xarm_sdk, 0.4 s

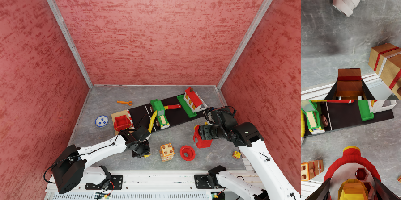R 195 -238 239, 46 10 -88, 15 -99 -4, 64. L 135 71 67, -3 -39 -92, 23 -90 38, 31. Camera -119 58 886, 63 -1 -78, -1 -100 1
right.set_servo_cartesian([195.2, -237.7, 239.4, -177.6, -28.2, 7.6])
right.set_gripper_position(583)
left.set_servo_cartesian([134.8, 70.8, 66.8, 157.8, 6.6, 11.5])
left.set_gripper_position(279)

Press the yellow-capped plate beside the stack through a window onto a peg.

right.set_servo_cartesian([188.4, -202.2, 253.5, -181.5, -31.6, 6.5])
right.set_gripper_position(207)
left.set_servo_cartesian([134.7, 70.3, 74.2, 154.2, -2.2, 2.9])
left.set_gripper_position(0)
